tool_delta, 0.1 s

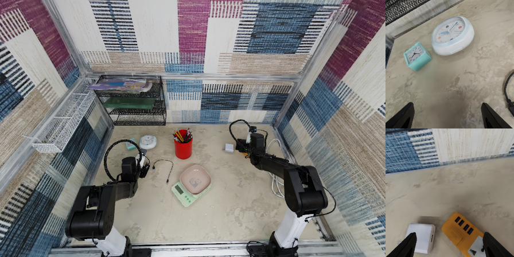R 319 769 599, -1 53 85, 99 10 -6, 79. L -275 810 482, -8 53 85, 91 39 -15, 77. Camera 872, 2 74 67, 100 -2 0

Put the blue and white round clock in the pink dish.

R482467533492463502493 L527492516504506540491
